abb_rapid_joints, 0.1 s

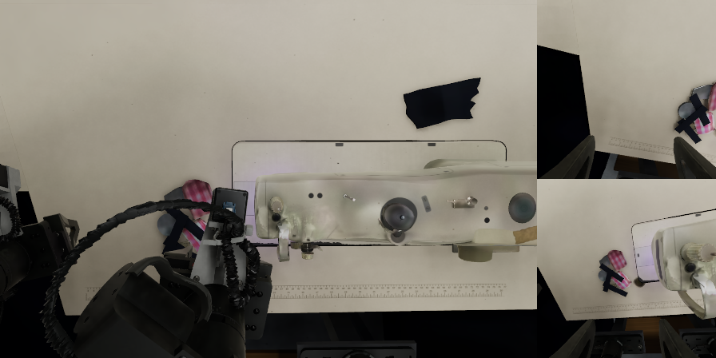R joints 45 96 109 -88 9 53, 255 53 269, 28 6 -96, -14 -98 -10, 58. L joints 30 89 74 -68 5 16, 262 301 148, 15 -2 -99, 23 -97 5, 70. Camera 371 4 741, -6 -2 -100, 0 -100 2
T_ROB_R: MoveAbsJ [44.7,96.5,108.6,-88.2,9.0,52.9], vmax, fine, tool0;
T_ROB_R: g_MoveTo 57.7;
T_ROB_L: MoveAbsJ [29.9,88.6,73.7,-68.3,4.8,16.4], vmax, fine, tool0;
T_ROB_L: g_MoveTo 69.7;

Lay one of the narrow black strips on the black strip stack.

T_ROB_R: MoveAbsJ [48.2,99.9,106.7,-85.5,9.4,61.5], vmax, fine, tool0;
T_ROB_R: g_MoveTo 48.6;
T_ROB_L: MoveAbsJ [31.4,91.4,72.1,-66.4,2.9,17.0], vmax, fine, tool0;
T_ROB_L: g_MoveTo 69.2;
